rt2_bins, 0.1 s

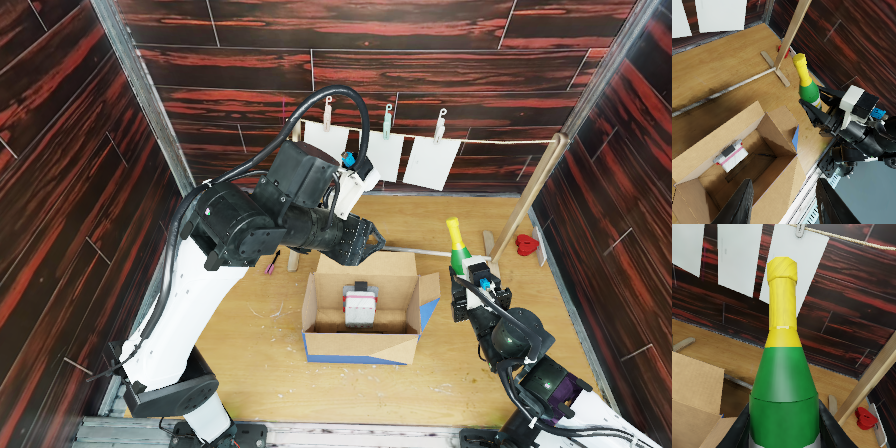R 271 -188 295, 99 16 -7, 17 -95 25, 43. L 232 12 444, 35 -68 -64, -67 -66 34, 46. Camera -101 53 893, 63 2 -78, 3 -100 0

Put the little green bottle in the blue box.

0 126 137 135 130 122 131 165 128 128 128 128 128 128 123
